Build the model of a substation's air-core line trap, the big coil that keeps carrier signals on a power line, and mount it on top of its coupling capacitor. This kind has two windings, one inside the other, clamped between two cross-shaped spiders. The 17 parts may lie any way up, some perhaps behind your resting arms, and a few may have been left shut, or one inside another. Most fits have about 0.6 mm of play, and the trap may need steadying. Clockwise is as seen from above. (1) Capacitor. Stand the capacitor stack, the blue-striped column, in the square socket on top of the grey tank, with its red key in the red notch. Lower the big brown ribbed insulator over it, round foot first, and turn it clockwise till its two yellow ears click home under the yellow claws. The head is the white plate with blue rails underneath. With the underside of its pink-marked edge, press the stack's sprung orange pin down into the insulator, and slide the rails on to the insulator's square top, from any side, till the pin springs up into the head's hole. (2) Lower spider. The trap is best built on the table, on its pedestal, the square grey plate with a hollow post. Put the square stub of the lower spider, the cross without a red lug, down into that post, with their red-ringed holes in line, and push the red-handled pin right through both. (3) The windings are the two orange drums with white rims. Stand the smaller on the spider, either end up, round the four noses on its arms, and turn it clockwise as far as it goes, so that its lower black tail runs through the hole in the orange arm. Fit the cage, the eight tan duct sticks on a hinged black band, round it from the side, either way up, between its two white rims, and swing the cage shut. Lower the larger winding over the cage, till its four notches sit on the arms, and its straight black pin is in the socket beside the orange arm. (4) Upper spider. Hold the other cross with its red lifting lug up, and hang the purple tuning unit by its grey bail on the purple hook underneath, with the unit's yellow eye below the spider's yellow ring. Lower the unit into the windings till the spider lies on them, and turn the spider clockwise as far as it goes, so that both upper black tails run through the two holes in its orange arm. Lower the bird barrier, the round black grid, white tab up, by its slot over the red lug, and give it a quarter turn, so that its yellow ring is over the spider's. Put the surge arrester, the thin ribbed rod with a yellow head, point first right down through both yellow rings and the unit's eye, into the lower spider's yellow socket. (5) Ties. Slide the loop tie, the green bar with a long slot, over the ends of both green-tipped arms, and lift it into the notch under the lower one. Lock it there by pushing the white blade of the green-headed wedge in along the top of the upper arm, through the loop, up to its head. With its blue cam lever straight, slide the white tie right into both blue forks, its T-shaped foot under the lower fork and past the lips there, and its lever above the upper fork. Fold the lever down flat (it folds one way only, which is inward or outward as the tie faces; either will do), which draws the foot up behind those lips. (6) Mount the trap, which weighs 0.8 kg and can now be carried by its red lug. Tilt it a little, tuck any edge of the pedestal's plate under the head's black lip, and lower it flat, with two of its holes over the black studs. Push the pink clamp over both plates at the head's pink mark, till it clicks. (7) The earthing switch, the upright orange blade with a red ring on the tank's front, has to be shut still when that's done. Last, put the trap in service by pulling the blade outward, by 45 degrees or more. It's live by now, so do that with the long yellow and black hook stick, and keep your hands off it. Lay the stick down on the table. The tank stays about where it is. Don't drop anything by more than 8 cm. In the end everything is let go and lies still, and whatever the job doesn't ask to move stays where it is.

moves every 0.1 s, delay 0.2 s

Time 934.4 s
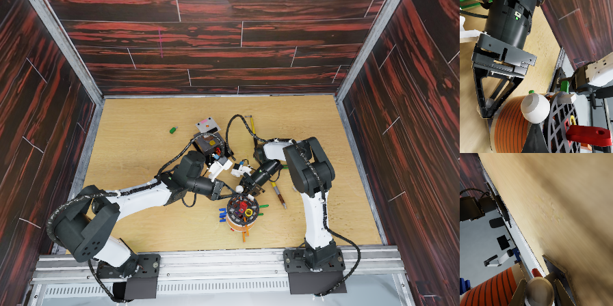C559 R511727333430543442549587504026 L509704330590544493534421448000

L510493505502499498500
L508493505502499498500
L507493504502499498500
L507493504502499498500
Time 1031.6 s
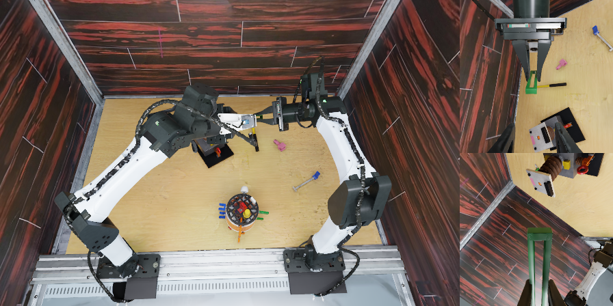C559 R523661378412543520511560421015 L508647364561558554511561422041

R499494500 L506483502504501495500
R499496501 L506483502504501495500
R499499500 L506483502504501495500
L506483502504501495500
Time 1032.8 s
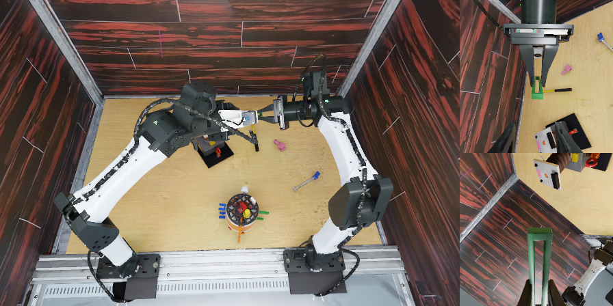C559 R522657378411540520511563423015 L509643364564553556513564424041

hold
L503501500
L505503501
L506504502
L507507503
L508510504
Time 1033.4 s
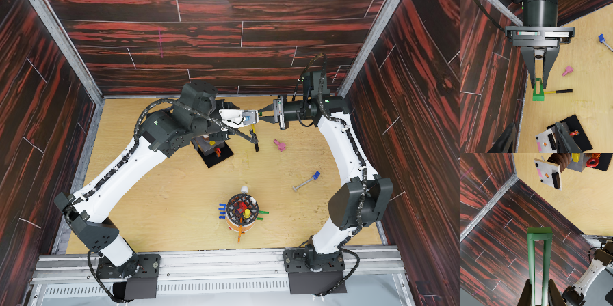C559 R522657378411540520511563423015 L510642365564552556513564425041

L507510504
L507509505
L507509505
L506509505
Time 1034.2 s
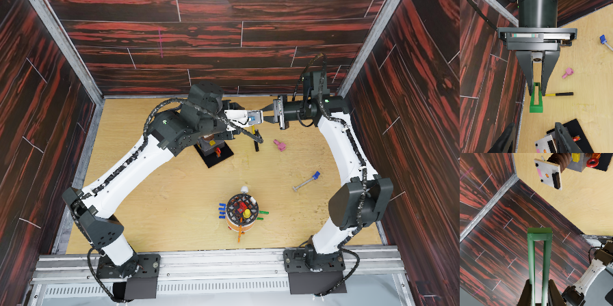C559 R522657378411540520511563424015 L513645367565552555513564424041

L506505506
L505503505
L506502505
L506501505
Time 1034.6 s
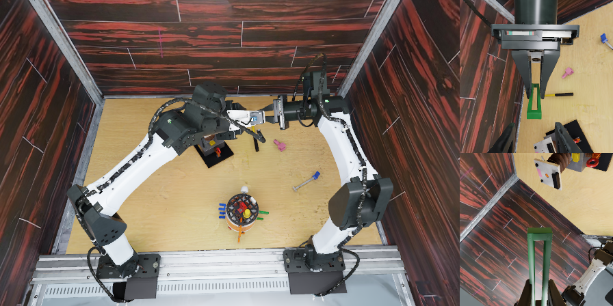C559 R522657378411540520511563423015 L514648368564553555512564424041

L506499504
L506501505
L506501505
L506501505
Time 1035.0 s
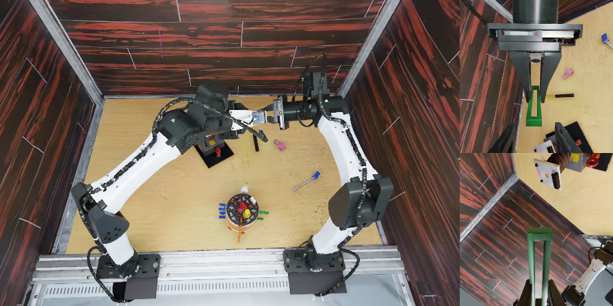C559 R522657378411540520511563423015 L516649369564553555512564424041

L505501505
L504500504
L502498503
L501498502
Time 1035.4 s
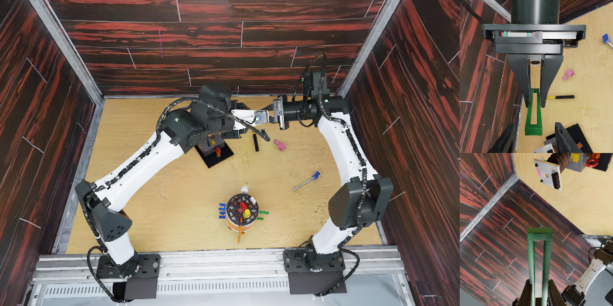C559 R522657378411540520511563423015 L517650371565553555512564424041

L501497502
L501498502
L501498501
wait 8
L499500501500499500460
L499500501500499500460
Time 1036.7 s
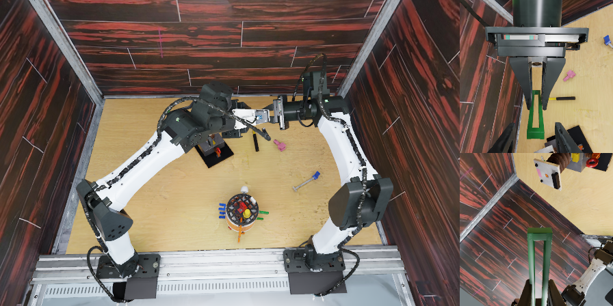C559 R522657378411540520511563423015 L518650371565552555513564424041

L499500501500500500481
L500500501500500500486
L500500501500500500486
L499500501500500500486
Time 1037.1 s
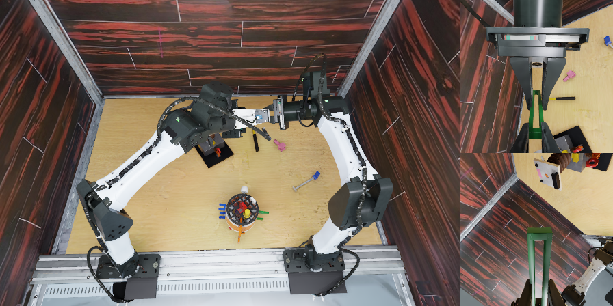C559 R522657378411540520511563424015 L518650371565552555513564424015

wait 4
R502500503501501500490
R503500507503502499490
R502500506503502499514
R502499506503502499514
R502499506503502499512
R503499505
R503500504
R503500503
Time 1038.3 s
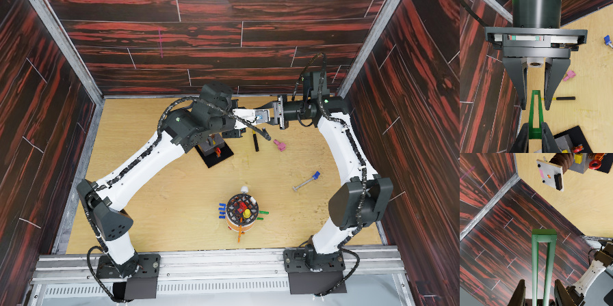C559 R522657378410539521511565425027 L518650371565552555513564424015

R507498502
R511497501
R518494498
R520491495
R516489494
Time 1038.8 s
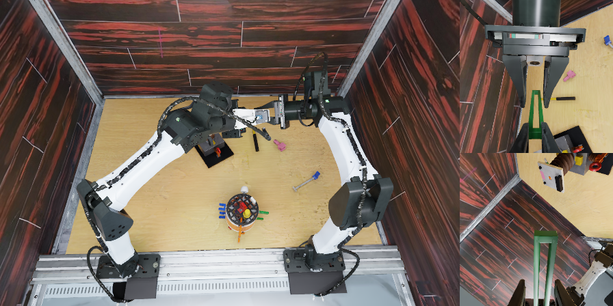C559 R524657379411540522511565425027 L518650371565552555513564424015

R513488493
R510489492500498500500
R510490492
R510490494
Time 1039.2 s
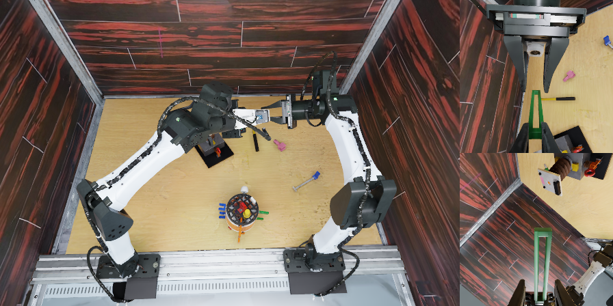C559 R529656379411540523510565425027 L518650371565552555513564424015

R509494495
R509496495
R509498496
R506500498
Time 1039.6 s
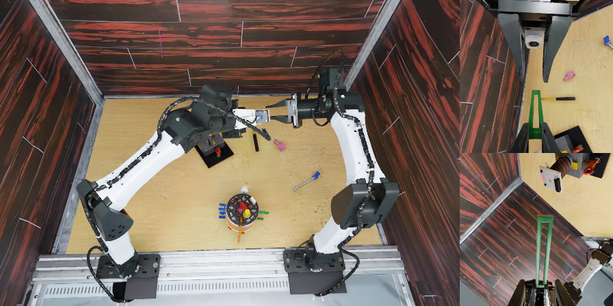C559 R532653377411540523511566426027 L518650371565552555513564424015

R504499499
hold
R501501501
R501501502
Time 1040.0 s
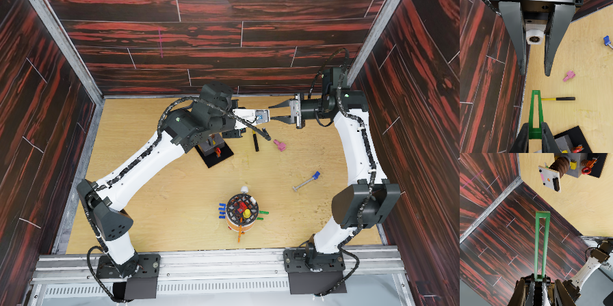C559 R533652376411540523511566426027 L518650371565552555513564424015

R502501502
R502501502
R501501502
R501501502
R502501503
R502501502
R502501502
R502501502
R501501503
R501502503
R502501503
R502502503
R501501503
R502502503
R502502503
R502502502
R501502502
R502502503
R502502503
R502502502
R501496504505499499500
R499490505512498496500
R500486507518497493500
R502482509523497490500
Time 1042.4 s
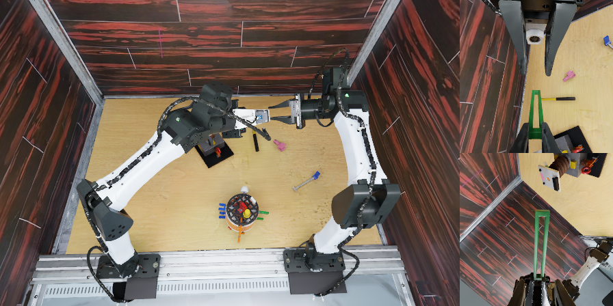C559 R533652376411540523512567427027 L518650371565552555513564424015

R504481510526498487500
R504483509526499485500
R503483507526499485500
R504481506526500485500
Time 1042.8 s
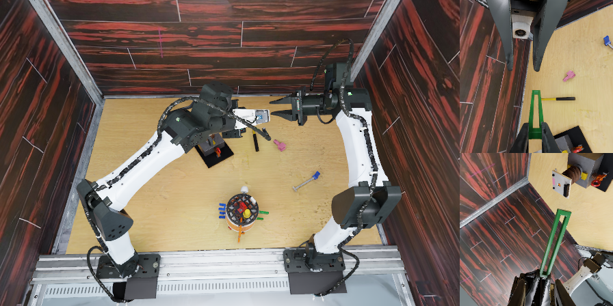C559 R534648378413541527518578441027 L518650371565552555513564424015

R505479507526500484500
R505478507525501484500
R505478507524501484500
R505479506523502484500
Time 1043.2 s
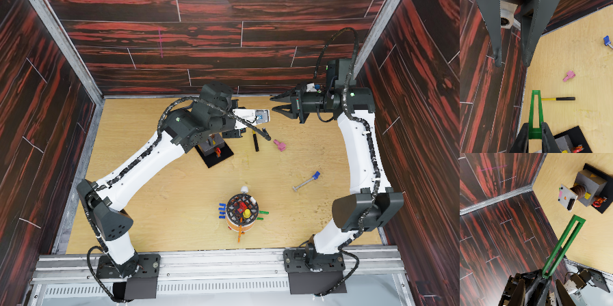C559 R534644378417544535528587459027 L518650371565552555513564424015

R506479505522502485500
R506479505521503485500
R507479505520503486500
R507479505519503486500
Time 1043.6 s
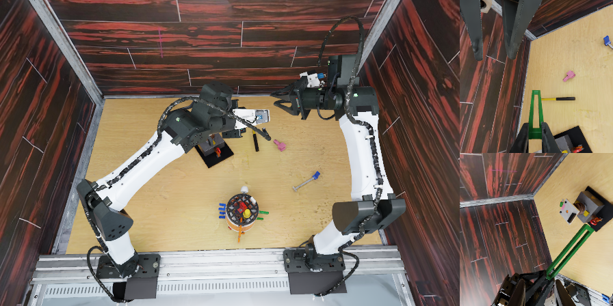C559 R534639379422546542539589475027 L518650371565552555513564424015

R507478504519504487500
R507478504518504487500
R506477502519503487500
R505475503521502486500
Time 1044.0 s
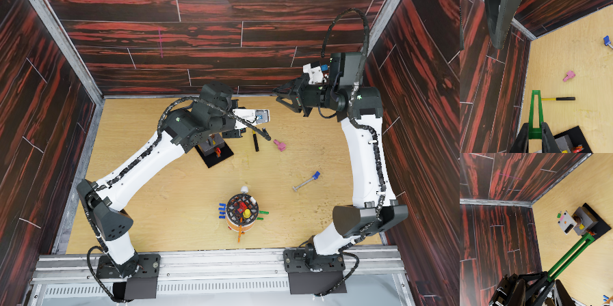C559 R535635378427547549548587488027 L518650371565552555513564424015

R503476502521501486500
R502474502522501486500
R502473501522501486500
R502471500523501486500
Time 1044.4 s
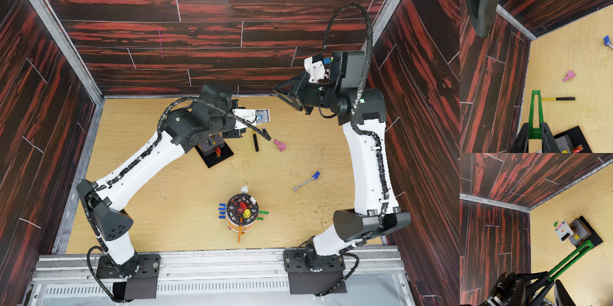C559 R535631377431547555557582501027 L518650371565552555513564424015

R503470500523501486500
R503470500523501486500
R502470499523501486500
R502470499523501486500
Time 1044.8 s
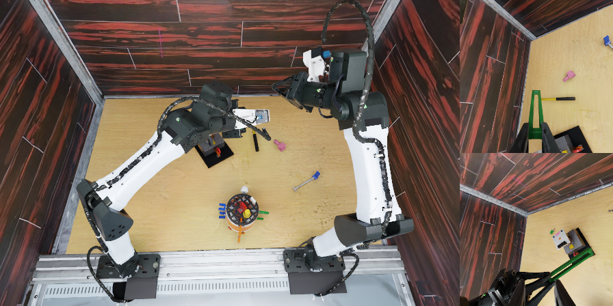C559 R533626375434545561565574516027 L518650371565552555513564424015

R502470498523501487500
R503469498523501487500
R503469497523501487500
R502468497523501487500
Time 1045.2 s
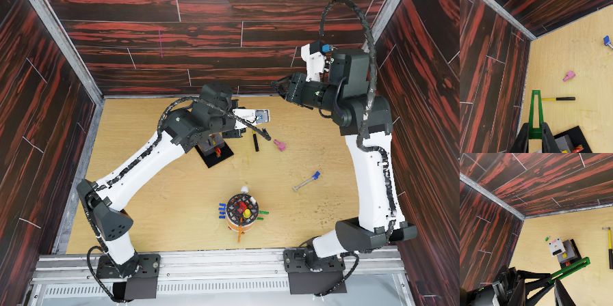C559 R532620373437541565572562530027 L518650371565552555513564424015

R502468496524502487500
R502467495524502487500
R502467494525502486500
R502468494524502486500
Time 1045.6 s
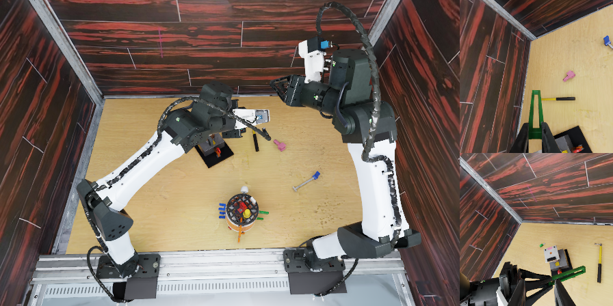C559 R531615369438537569577548543027 L518650371565552555513564424015

R502469494524503485500
R502469493524503485500
R503468491525503485500
R505466490526503486500
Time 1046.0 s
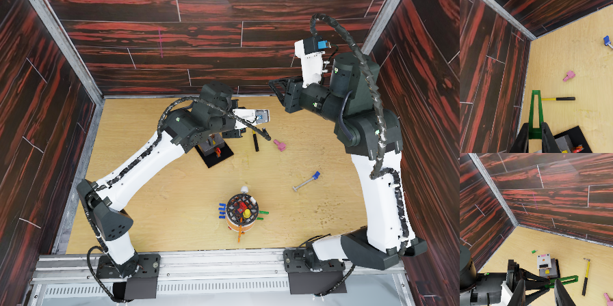C559 R529610365439531573579529554027 L518650371565552555513564424015

R505467489526504486500
R504470489525504486500
R502476491523504485500
R502480492522504485500
